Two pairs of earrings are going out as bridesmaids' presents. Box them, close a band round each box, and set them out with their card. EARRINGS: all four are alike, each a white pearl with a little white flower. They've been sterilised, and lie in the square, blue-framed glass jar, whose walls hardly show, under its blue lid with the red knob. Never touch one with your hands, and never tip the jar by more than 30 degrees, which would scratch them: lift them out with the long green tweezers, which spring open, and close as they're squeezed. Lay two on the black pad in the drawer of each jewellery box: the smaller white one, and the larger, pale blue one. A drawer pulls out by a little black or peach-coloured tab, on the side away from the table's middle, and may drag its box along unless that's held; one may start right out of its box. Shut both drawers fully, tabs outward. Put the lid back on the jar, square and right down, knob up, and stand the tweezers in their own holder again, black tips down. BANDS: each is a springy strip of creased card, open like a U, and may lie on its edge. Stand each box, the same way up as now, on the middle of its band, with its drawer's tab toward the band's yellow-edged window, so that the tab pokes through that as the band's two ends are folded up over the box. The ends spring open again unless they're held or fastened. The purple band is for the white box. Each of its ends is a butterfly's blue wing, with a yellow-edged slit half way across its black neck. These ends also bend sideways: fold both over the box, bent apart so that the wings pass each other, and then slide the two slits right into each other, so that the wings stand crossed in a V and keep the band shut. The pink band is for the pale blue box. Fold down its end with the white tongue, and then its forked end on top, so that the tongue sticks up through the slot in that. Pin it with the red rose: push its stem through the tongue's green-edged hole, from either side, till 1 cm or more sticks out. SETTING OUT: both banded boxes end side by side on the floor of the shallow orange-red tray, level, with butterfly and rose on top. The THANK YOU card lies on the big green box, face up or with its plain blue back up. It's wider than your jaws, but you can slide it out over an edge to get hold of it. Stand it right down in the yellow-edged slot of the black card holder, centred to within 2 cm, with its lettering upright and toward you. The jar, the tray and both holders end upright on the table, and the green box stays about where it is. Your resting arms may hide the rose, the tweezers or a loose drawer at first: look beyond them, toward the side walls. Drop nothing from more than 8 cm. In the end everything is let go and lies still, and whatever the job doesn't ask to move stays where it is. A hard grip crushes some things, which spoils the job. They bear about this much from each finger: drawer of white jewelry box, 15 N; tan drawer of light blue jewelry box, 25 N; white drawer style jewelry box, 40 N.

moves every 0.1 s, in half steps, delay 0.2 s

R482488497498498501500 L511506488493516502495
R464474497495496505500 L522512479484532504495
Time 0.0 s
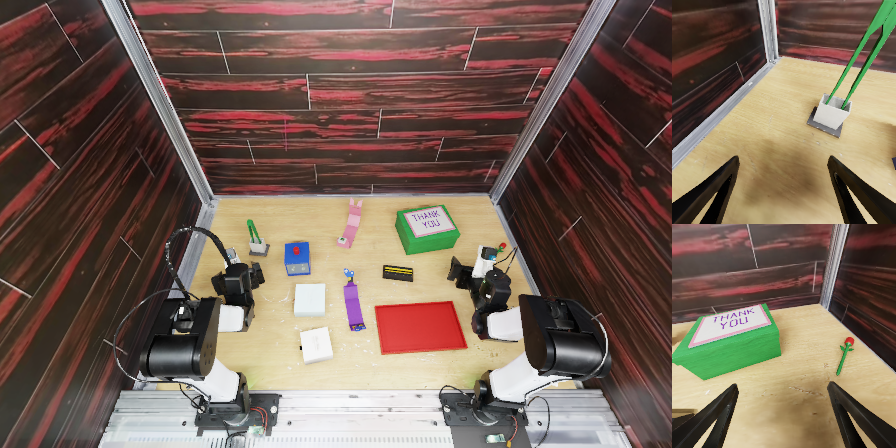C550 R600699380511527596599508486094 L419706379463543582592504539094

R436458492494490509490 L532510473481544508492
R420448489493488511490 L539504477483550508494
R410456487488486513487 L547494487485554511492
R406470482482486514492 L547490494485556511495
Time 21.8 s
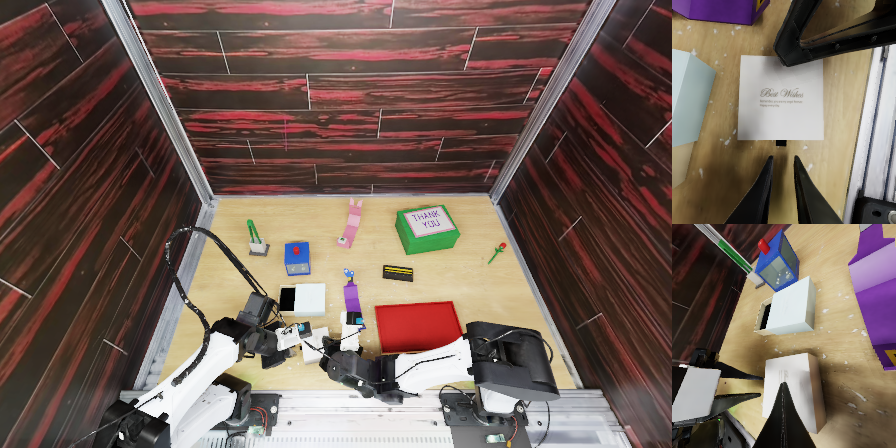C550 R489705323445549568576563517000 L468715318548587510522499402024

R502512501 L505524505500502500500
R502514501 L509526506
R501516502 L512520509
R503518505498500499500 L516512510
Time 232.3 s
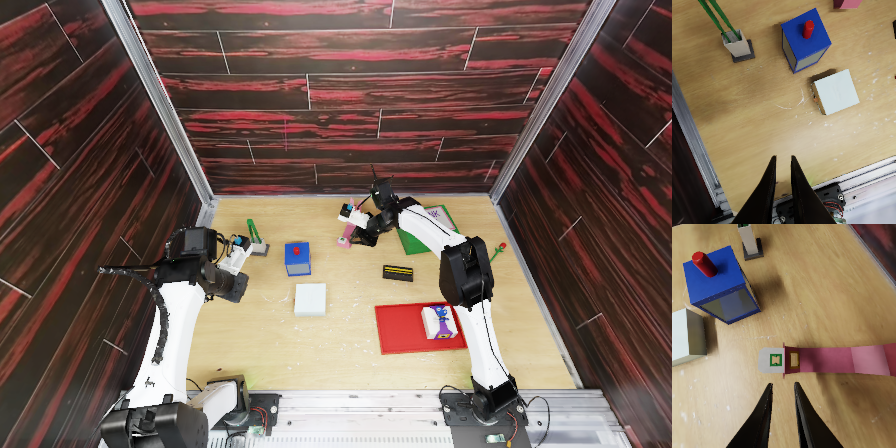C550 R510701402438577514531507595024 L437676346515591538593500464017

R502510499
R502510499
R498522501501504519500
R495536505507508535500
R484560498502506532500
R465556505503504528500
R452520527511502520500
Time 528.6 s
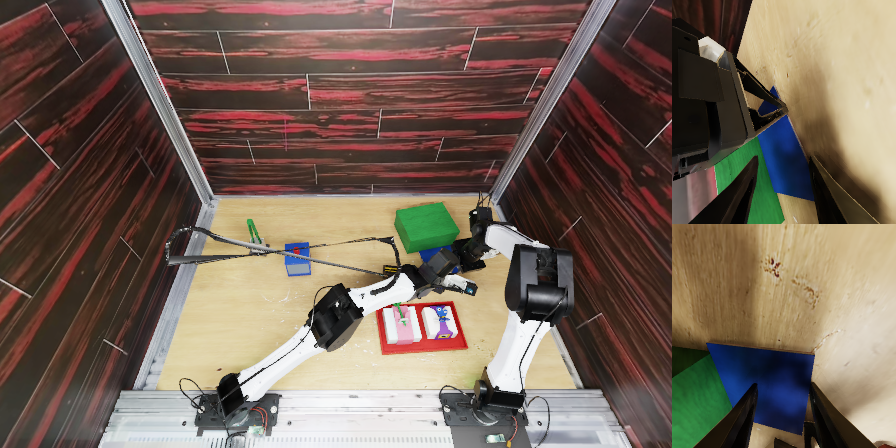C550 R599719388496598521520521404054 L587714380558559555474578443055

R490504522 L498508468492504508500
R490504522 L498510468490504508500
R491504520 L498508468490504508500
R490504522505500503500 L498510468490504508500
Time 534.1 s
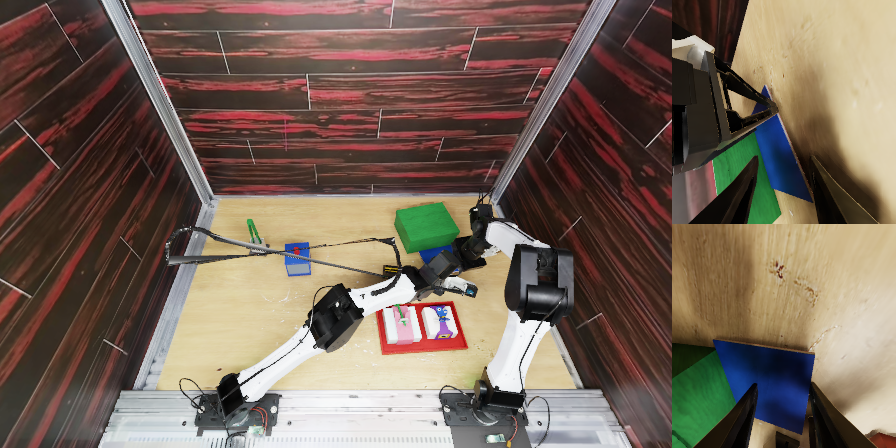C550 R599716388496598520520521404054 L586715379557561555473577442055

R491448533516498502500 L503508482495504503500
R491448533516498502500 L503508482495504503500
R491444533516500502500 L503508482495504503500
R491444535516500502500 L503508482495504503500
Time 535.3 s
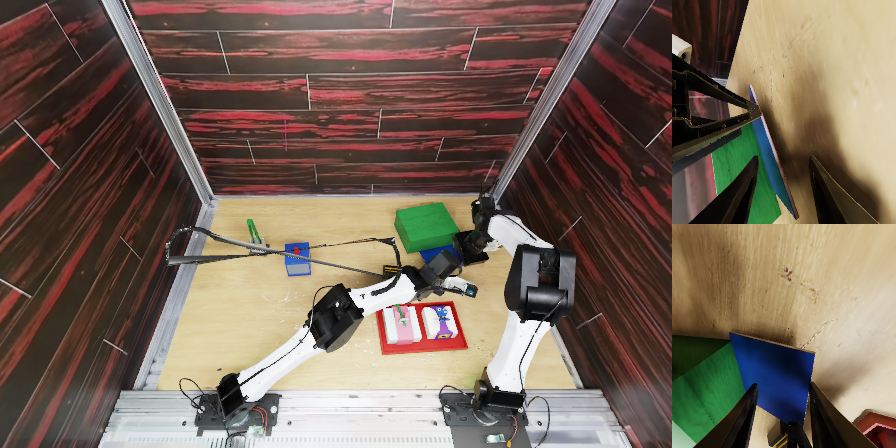C550 R599711388496598519520520404054 L586715379557561555473577442055

R493478525516500502500 L503508482495504503500
R493478525516500502500 L503508482495504503500
R493476525516500502500 L503508482495504503500
R493472527516500502500 L503506482495504503500
R493472527516500502500 L503508482495504503500
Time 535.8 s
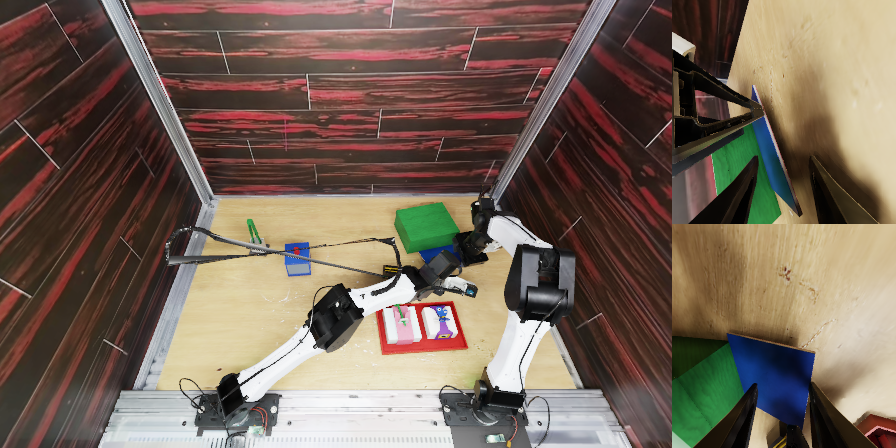C550 R599712388496598519520520404054 L586715379557561555473577442055

R493472527516500502500 L503508482495504503500
R493472527516500502500 L503508482495504503500
R493470527516500502500 L503508482495504503500
R493470527516500502500 L503508482495504503500
R493470527516500502500 L503508482495504503500
R493472527516500502500 L503508482495504503500
R493470527516500502500 L503508482495504503500
R493472527514500502500 L503508482495504503500
R493472527514500502500 L503508482495504503500
R493472527514500502500 L500506492495504503500
R493472527516500502500 L499504502495504505500
R493472527516500502500 L497504512495504503500
R493472525514500502500 L496502524
R493472525514498502500 L493504535503502495500
R493472525514498502500 L495500542504504491500
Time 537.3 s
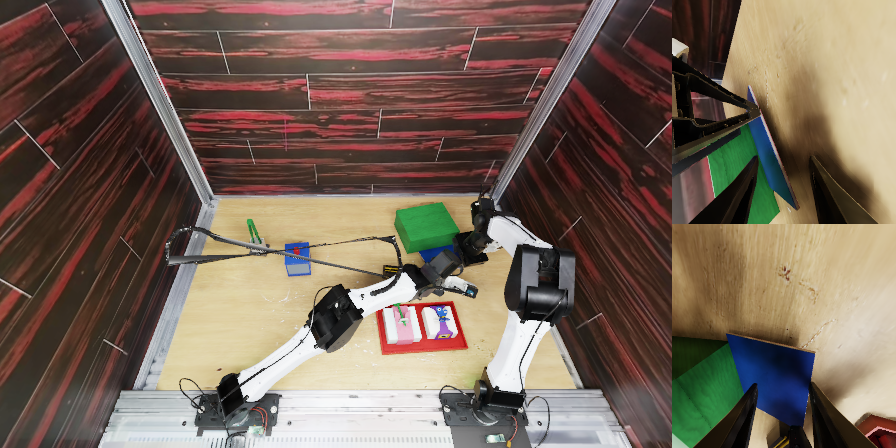C550 R599712388496598519520520404054 L586715377555565552470574440055

R493472525514498502500 L494502546506502491500
R493474525514498502500 L488502553506500491500
R493472525514498502500 L486502560508498492500
R493474525514498502500 L483502564511496490500
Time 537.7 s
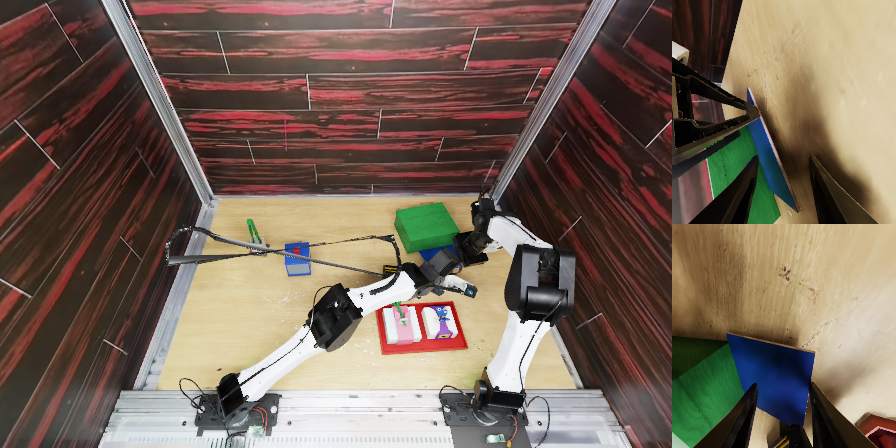C550 R599711388496598520520520404054 L586715378558565549469574440055

R493476525514498502500 L482502568512494493500
R493478525512498501500 L479500571512494493500
R493478525512498501500 L477502571512492493500
R494480523512500501500 L477502571512492493500
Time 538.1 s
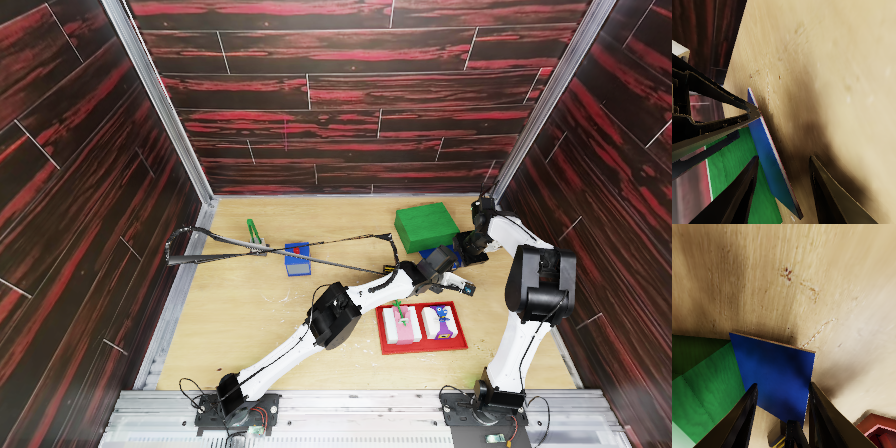C550 R599711388496598520520520404054 L586715379560564547469574440055

R494478523512498501500 L478502569514490495500
R494478523512498501500 L479502563514490495500
R493478525512498501500 L485502550511490497500
R493478525512498501500 L487502540511490497500
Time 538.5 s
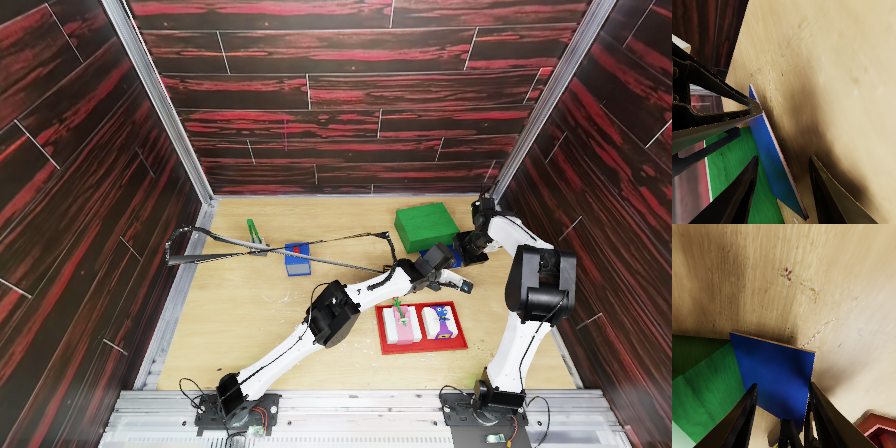C550 R599711388496598520520520404054 L586715381561564547469574440055

R494480523512498501500 L487502540511490497500
R493478525512498501500 L487502542511490497500
R493478525512498501500 L487502540511490499500
R494478523512498501500 L486502540511490499500
R494480523512498501500 L486502540511490499500
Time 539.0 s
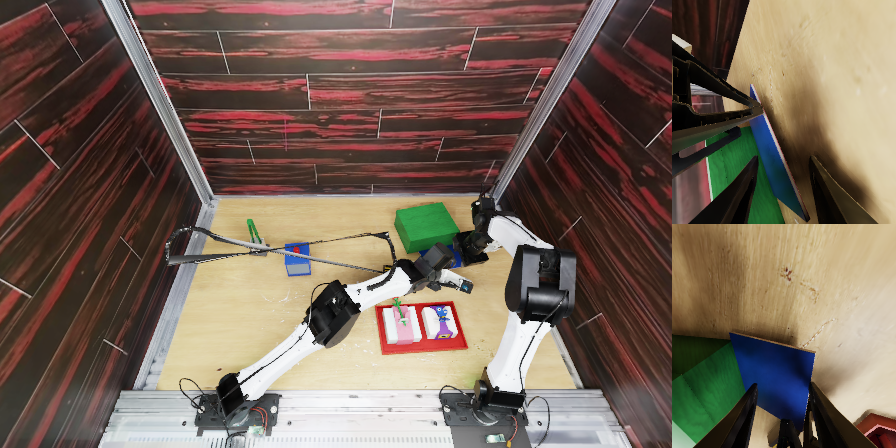C550 R599711388496598520520520404055 L586715381561563548470575441055

R494480523512498501500 L486502540511490499500
R493478525512498501500 L486502540511490499500
R493478525512498501500 L486502540511490499500
R494480523512498501500 L488502538509490498500
R494480523512498501500 L487502534506492500500
R494480523512498501500 L490504529506494500500
R493478525512498501500 L491504525504494499500
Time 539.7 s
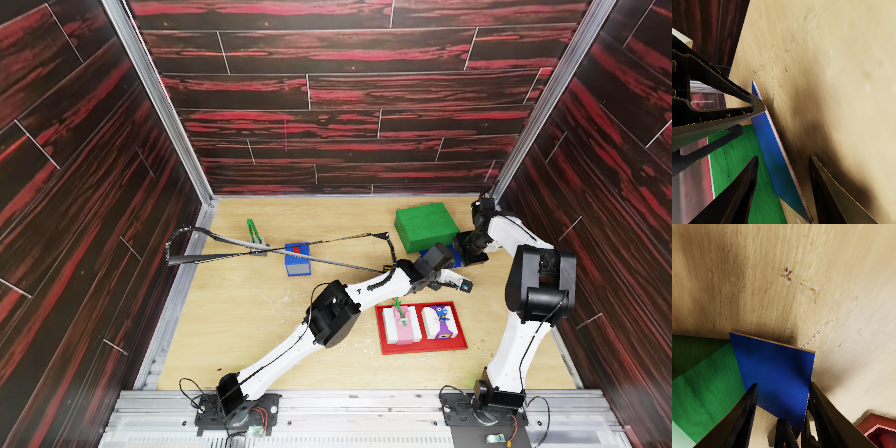C550 R599711388496598520520520404055 L585715382561562550471576442055

R494480523512498501500 L491504525504496499500
R494480523512498501500 L490504522
R494480523512500501500 L491504520
R494482523512500501500 L491504520
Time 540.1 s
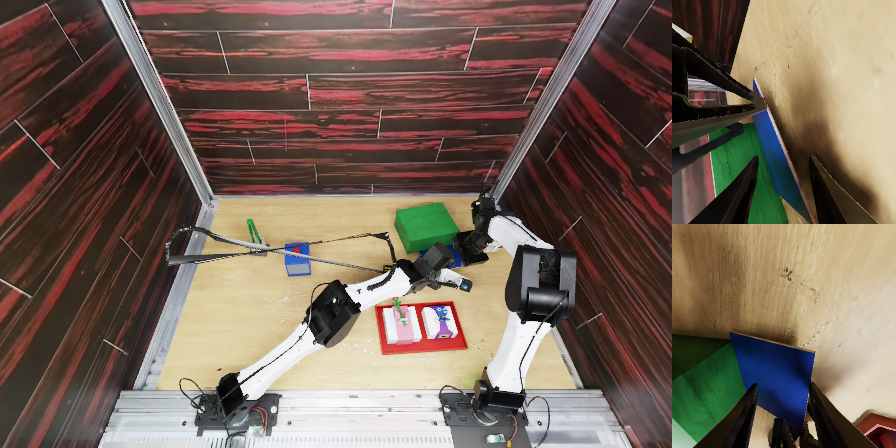C550 R599711388496598520520521404055 L585715383560561551471577443055

R494482523512498501500 L491504518
R494484523512498501500 L491504518
R494484523510498501500 L492504516
R494486523510498501500 L492504516
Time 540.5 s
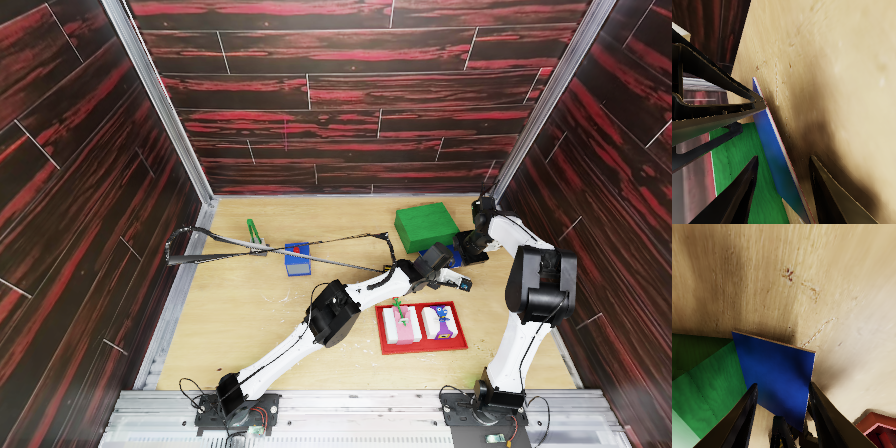C550 R599710389496598521520521404055 L585715383560561552472577443055

R494486523510498501500 L492504516
R494486523510498501500 L492504516
R494486523510498501500 L491504518
R494486523510498501500 L492504516
R496486522510498501500 L492504514
R496486522510498501500 L495504511
R495488519510498503500 L496504507
R496490515508500502500 L497504505
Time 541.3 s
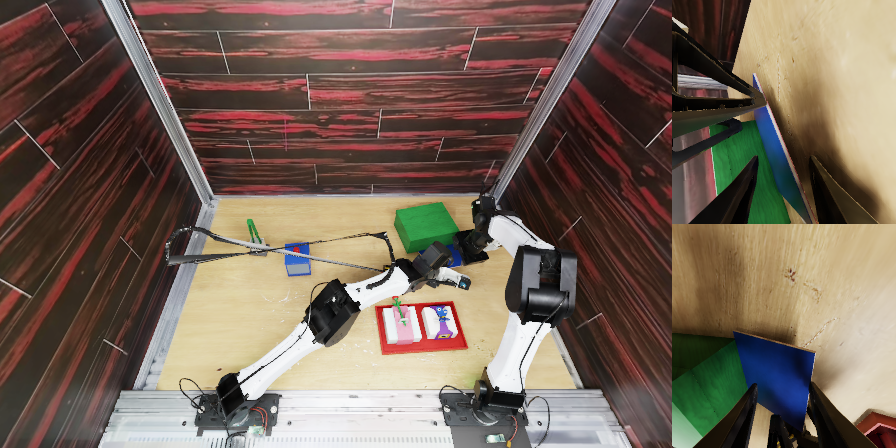C550 R599710389496597522520522405055 L585715385560560553472577443055

R496490514506500502500 L497504505
R497492512506500502500 L497504505
R497492512506500502500 L497504505
R501498496 L497504505
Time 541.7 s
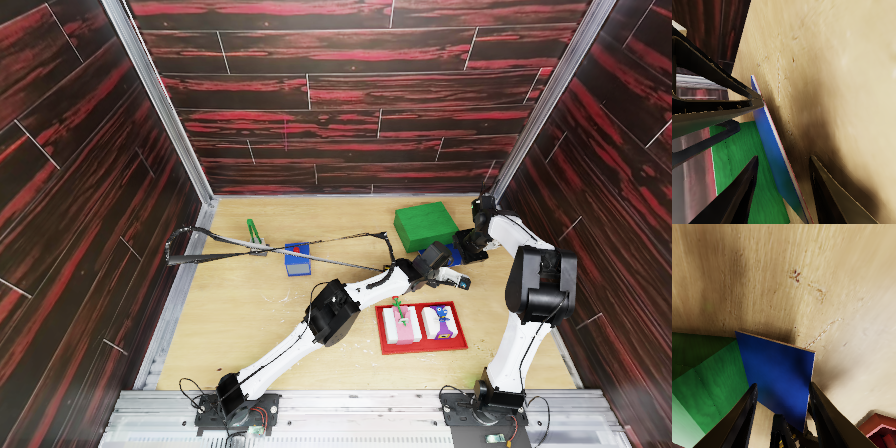C550 R597708394494596529521530407055 L585715385560560553472577443055

R511512466486504498500 L497504505
R517518453480504497500 L497504505
R516520448476504498500 L497504505
R516522446476504498500 L497504505
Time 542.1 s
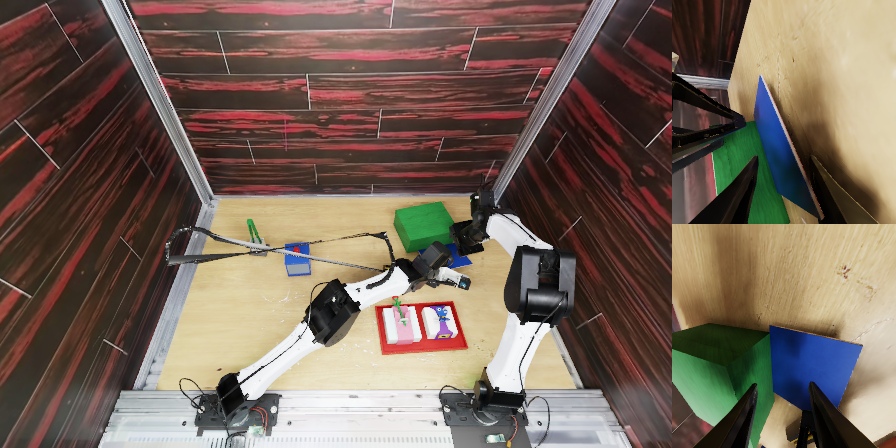C550 R596706399493593536522536409055 L585715385560560553472577443055

R517522444474506497500 L497504503
R519524445474506495500 L498504501
R519524445474506495500 L498504499
R519524445474504495500
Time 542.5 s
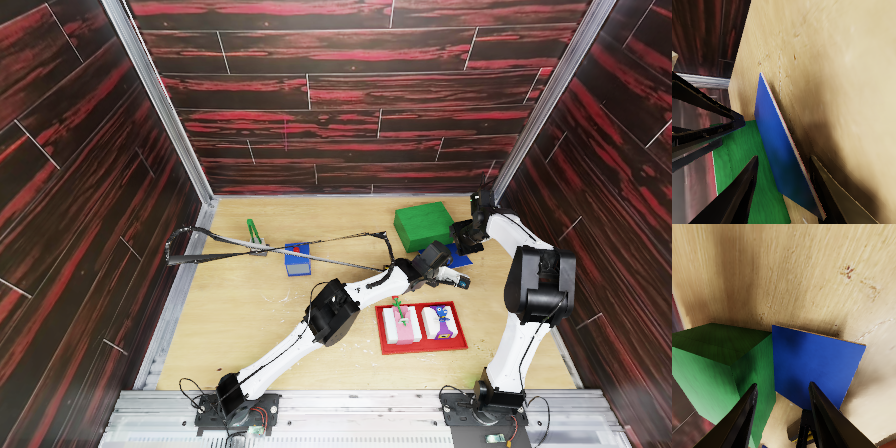C550 R596706399493593536522537410055 L584715385560560553473578443055

R528502441474504497500 L498504499
R537482437474504497500
R549466430474506497500 L498504499
R558460420471508499500 L498504499
R577464402464518503500 L498504499
R589470391456524509500
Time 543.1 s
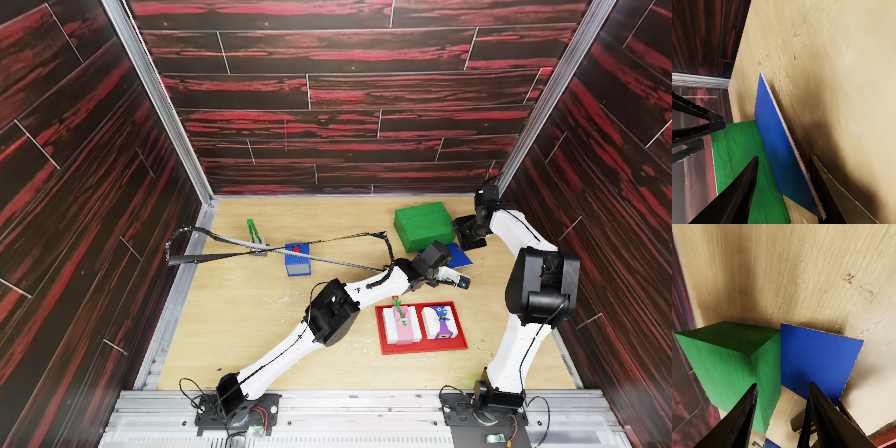C550 R600696399493592539520539410055 L584715385560560553473578443055

R589482372450532518500 L498504499
R584490359444538523500 L498504499
R557504337441540528500
R532510322440542532500
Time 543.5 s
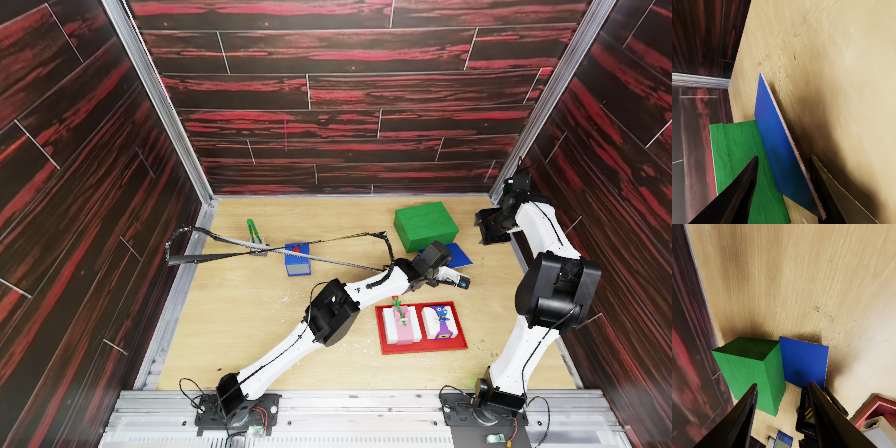C550 R613687394493593536507536407055 L584715385560560553473578443055

R505516307441542534500 L500504500
R488518294443544535500
R477524302446542533500
R475524318448538532500
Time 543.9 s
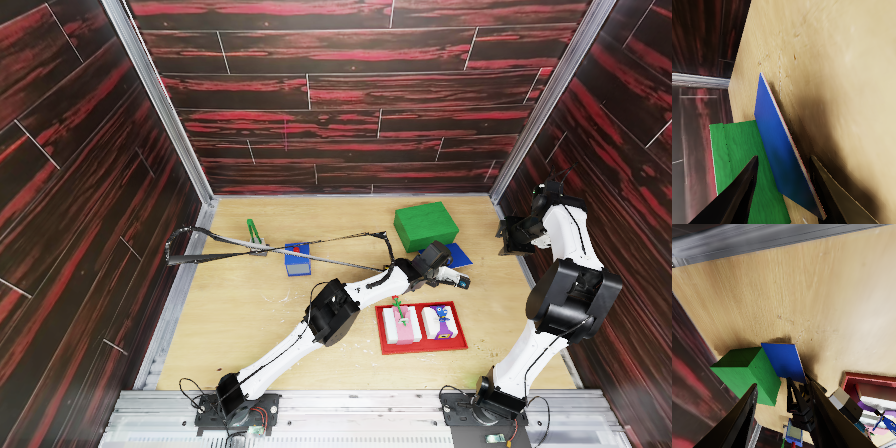C550 R618684374487596526482524404055 L584714386560560553473578443055

R478526362454528527500 L499504498
R480528395457518522500 L499504498
R481530416461510517500 L499504498
R483532423463508515500 L499504498
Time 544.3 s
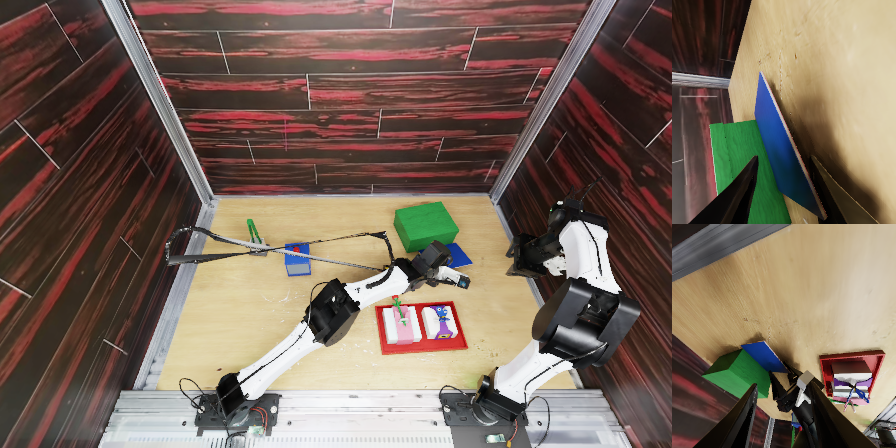C550 R618683364483596523470517406055 L584714386560560553473578443055

R483532423463506515500 L499504498
R483532423463506515500 L499504498
R483532423463506515500 L499504498
R483532423463506515500 L499504498
R483532421463506513500 L499504498
R483532421463506513500 L499504498
R485532422463506513500 L499504498
R487528424463506513500 L499504498
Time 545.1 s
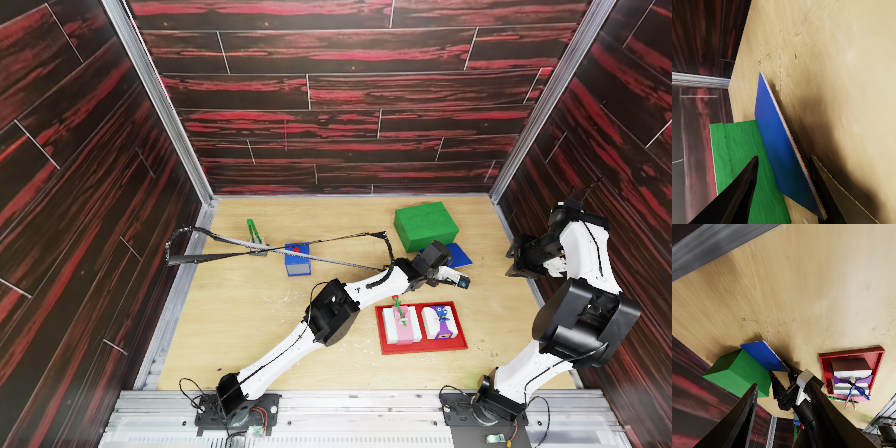C550 R617684364482596523470517406055 L584714386560560553473578443055

R486528426463506513500 L499504498
R486528426463506513500 L499504498
R486528426463506513500 L499504498
R486528426463506513500 L499504498
R486528426463506513500 L499504498
R486526428466504512500 L499504498
R485522438470504511500 L499504498
